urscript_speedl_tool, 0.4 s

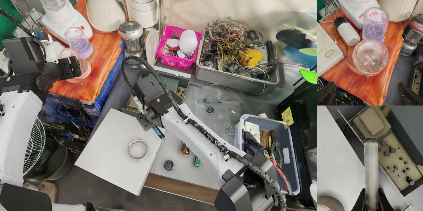R -35 575 274, -20 94 29, 80 -1 59, 19. L -333 422 410, -16 56 81, 98 -3 21, 93. Camera 699, 0 86 51, 100 -1 0

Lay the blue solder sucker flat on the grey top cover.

speedl(in_tool([0.023, -0.061, 0.048, 0.18, -0.01, -0.44]), a=5) # right
rq_move(255) # right
speedl(in_tool([0.000, 0.000, 0.000, 0.00, 0.00, 0.00]), a=5) # left
rq_move(0) # left
